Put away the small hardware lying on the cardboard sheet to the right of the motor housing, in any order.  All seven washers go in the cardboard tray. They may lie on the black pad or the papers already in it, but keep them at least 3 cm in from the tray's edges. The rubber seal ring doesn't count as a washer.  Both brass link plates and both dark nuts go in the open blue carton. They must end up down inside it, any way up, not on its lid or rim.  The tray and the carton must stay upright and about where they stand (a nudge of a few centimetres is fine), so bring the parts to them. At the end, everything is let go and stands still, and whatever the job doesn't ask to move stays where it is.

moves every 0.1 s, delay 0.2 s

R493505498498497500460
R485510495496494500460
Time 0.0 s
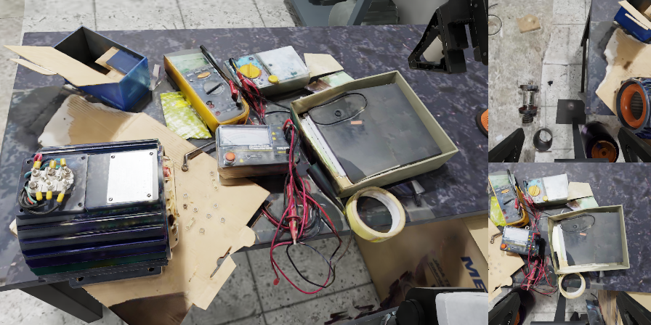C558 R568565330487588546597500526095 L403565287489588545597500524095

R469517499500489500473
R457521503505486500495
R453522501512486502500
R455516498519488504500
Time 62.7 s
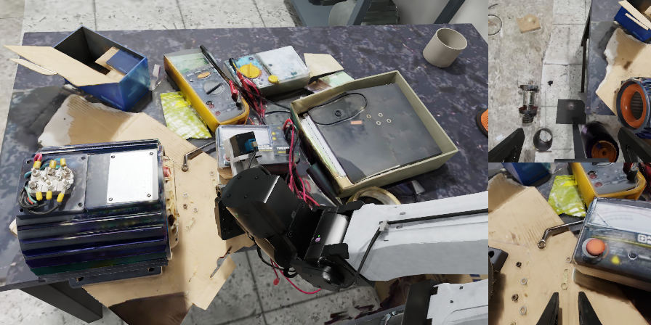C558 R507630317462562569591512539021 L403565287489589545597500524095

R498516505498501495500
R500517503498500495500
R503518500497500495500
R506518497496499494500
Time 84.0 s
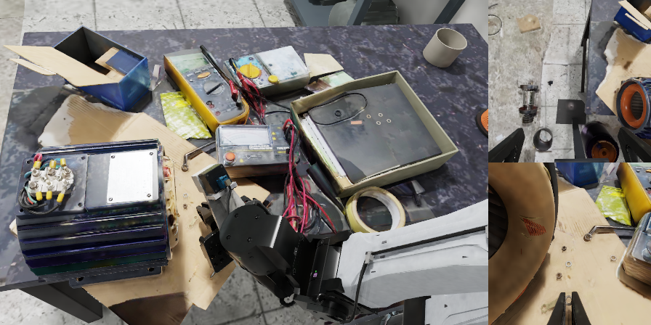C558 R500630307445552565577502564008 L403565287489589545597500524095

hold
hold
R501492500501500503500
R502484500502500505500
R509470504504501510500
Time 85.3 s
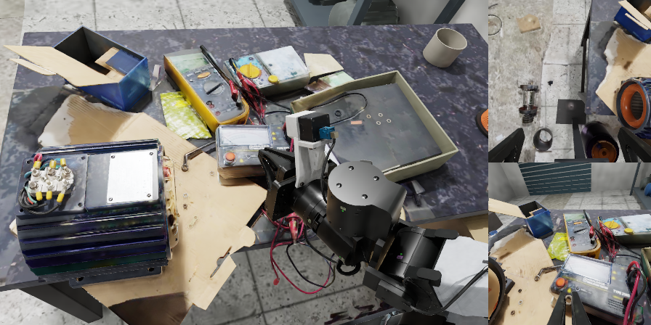C558 R524608324453530583588513545008 L403565287489589545597500524095

R562500537497513492500
R562499538495513493500
R561494542495512494500
R561500545492512496500
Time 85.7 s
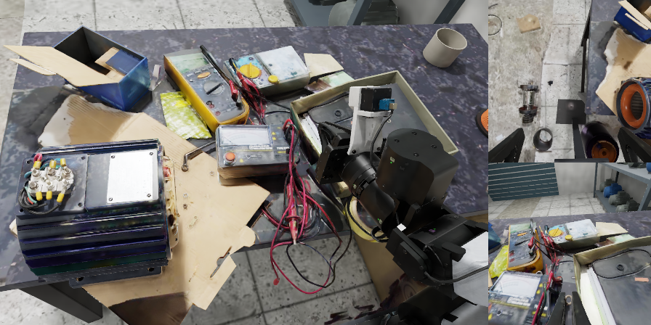C558 R552608339479534592598508519008 L403565287489589545597500524095

R561510545489512497500
R547525538486510498500
R535533532485507500500
R521533524487504501500
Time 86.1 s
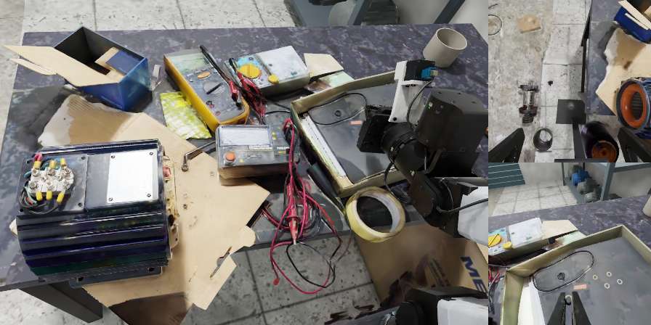C558 R576614352500547588600505497008 L403565287489589545597500524095

R514532519488502501500
R509521514493501501500
R506514513495500501500
R503504511
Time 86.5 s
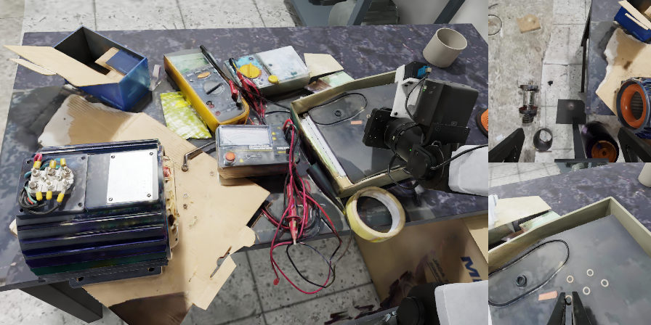C558 R582627357504561579600504492008 L403565287489589545597500524095

R501498510
R500495508
R500496507
R500496507501498500513
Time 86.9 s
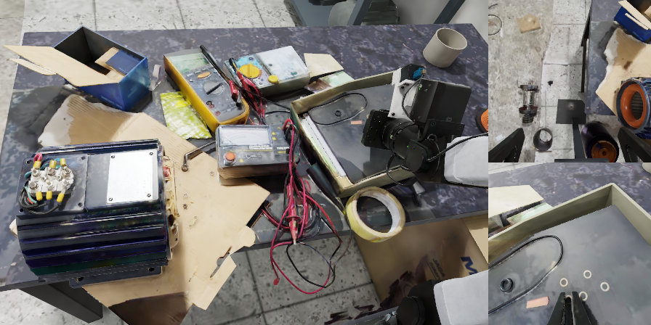C558 R582629358504563578599504491008 L403565287489589545597500524095

R500495507501498500513
R500495507501499501509
R500495507
R500495507
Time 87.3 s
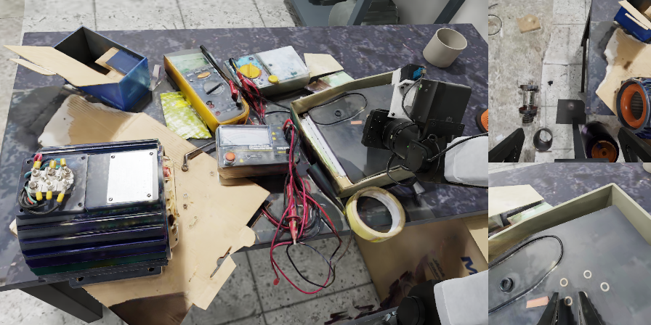C558 R582629358504563578600504491020 L403565287489589545597500524095

R500495507
R500495507
R500496506
R499498504
